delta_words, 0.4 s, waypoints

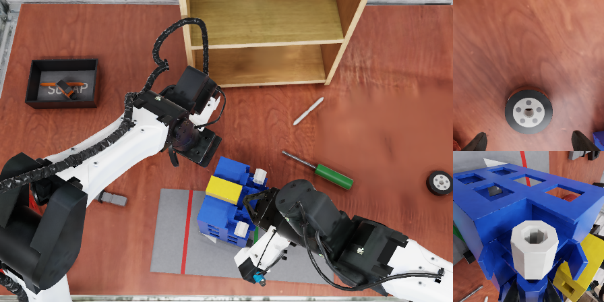R 50 724 193, -56 68 47, -67 -71 23, 20. L -64 801 339, 13 96 23, 87 0 -49, 74. Camera 855, 0 93 37, 100 0 0

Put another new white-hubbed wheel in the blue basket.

R right 1 up 2 near 1 tipaway 0 open 19 L open 1
